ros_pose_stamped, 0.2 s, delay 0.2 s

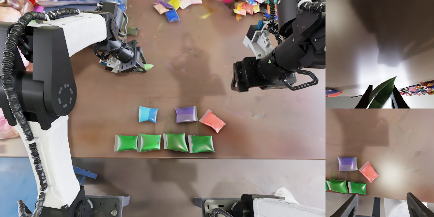R 303 -214 184, 21 5 -98, 13 -99 -2, 71. L 466 75 42, 13 -52 -84, 99 3 14, 26. Camera 55 1 565, 42 0 -91, 2 -100 0
right_pose: {position: {x: 0.3034, y: -0.2145, z: 0.1843}, orientation: {x: -0.992, y: -0.061, z: -0.109, w: 0.018}}
right_gripper: {position: 0.0707}
left_pose: {position: {x: 0.4656, y: 0.0752, z: 0.0418}, orientation: {x: 0.684, y: 0.674, z: -0.142, w: 0.243}}
left_gripper: {position: 0.0256}

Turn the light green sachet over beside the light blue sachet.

right_pose: {position: {x: 0.3033, y: -0.2145, z: 0.1843}, orientation: {x: -0.992, y: -0.062, z: -0.109, w: 0.017}}
right_gripper: {position: 0.0711}
left_pose: {position: {x: 0.4596, y: 0.0757, z: 0.0569}, orientation: {x: 0.769, y: 0.542, z: -0.111, w: 0.319}}
left_gripper: {position: 0.0215}
